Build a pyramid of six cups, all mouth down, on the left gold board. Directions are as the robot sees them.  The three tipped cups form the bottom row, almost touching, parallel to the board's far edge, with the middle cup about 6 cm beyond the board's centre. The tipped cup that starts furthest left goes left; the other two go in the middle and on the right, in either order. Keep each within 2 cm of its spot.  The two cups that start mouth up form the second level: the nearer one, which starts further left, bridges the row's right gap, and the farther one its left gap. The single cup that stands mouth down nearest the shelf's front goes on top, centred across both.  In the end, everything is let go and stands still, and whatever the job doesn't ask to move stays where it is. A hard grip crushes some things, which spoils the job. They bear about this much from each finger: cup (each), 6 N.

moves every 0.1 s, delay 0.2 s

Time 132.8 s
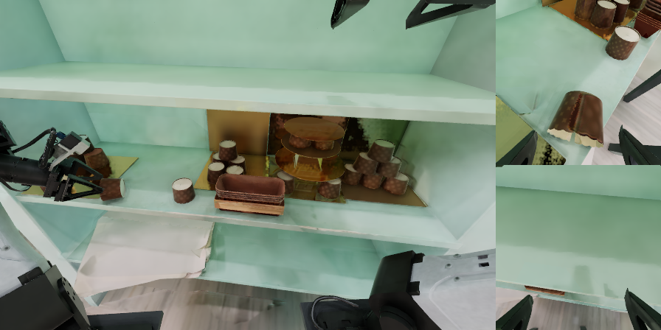C534 R537499326498554584600497505092 L403587353572557539552493415076

L498489483504496522500
L498492484504495524500
L499494485504494524500
L501495486503494524500
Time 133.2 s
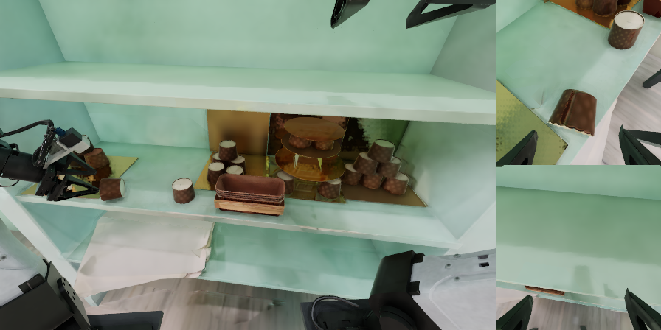C534 R537499326498554584600497505092 L403583349557568547553513417076

L502497489502494524500
L503499491502494524500
L505500494502494524500
L504501495501493524500
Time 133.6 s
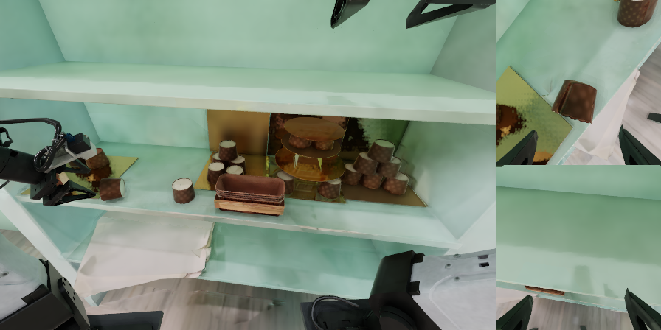C534 R537499326498554584600497505092 L404582346535575555551534421076

L504502497501493524500
L503503497501491524500
L503505498501490524500
L502506500501490524500
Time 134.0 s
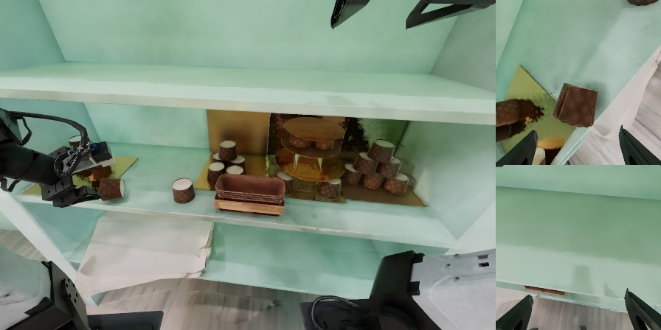C534 R537499326498554584600497505092 L407583347514578561543550425076

L500507502500489524500
L498507502500488523500
L494504499500488517500
L492501498501488516500
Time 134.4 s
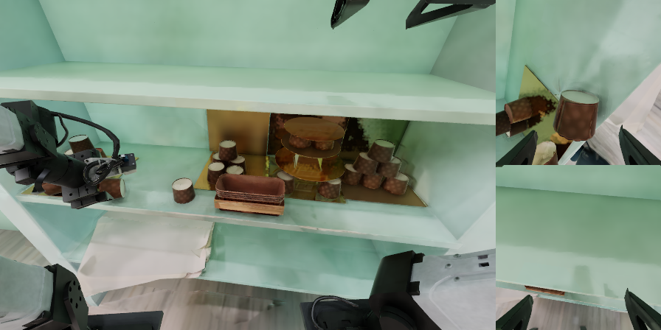C534 R537499326498554584600497505092 L412586349494577563533561428076

L492498501503489515500
L495497502503491515500
L494497501503491513500
L495497500503491514495
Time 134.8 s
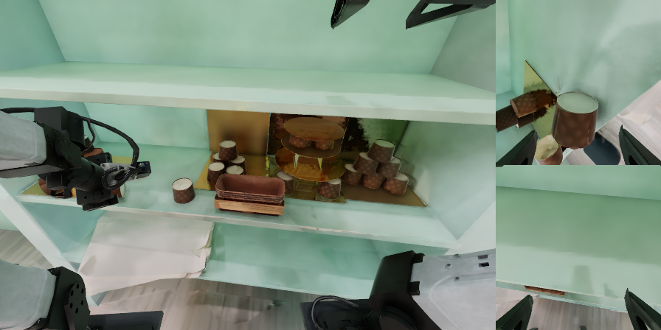C534 R537499326498554584600497505092 L413588350481575563528566430076

L496497500504491514495
L495497499504491513500
L492497498503492510500
L491497497502493507500
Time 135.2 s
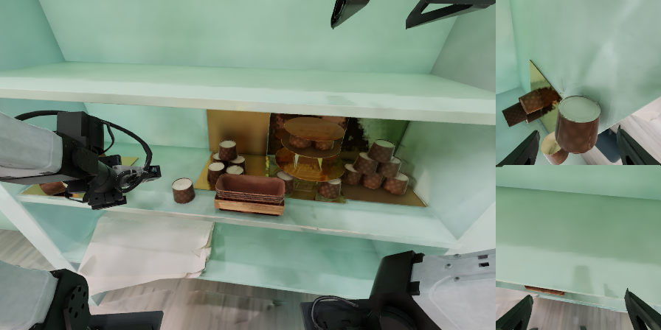C534 R537499326498554584600497505092 L415588351472571565523571433072

L492497497501495505500
L494497498501496504500
L494497499501496503500
L495497499501497503500
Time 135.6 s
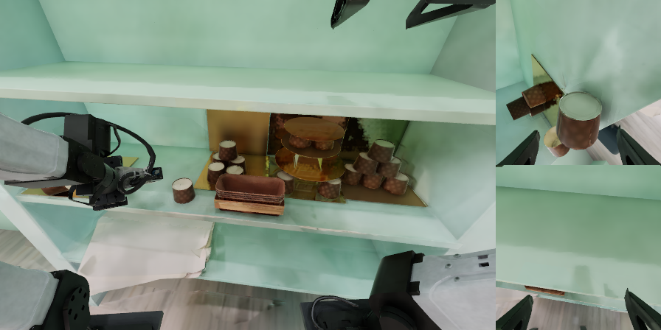C534 R537499326498554584600497505092 L414588350467569564522572434072

L496497500501497502500
L498498500
L499498500
hold
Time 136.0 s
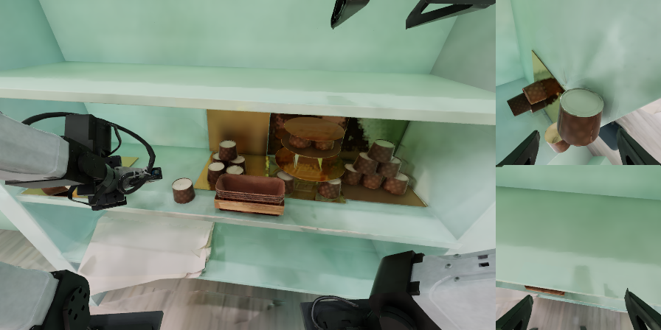C534 R537499326498554584600497505092 L413588350464568563523572435072

hold
hold
hold
L502495500501494502500
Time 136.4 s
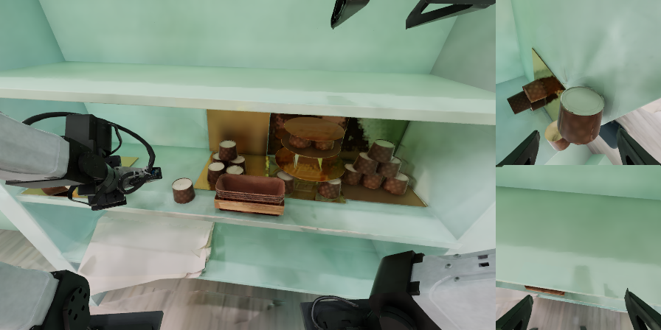C534 R537499326498554584600497505092 L413588350463568563523572435072

L504491500501486505500
L503493497500479506500
L497493497501474508500
L492489503503473508500
L491486506504474507500
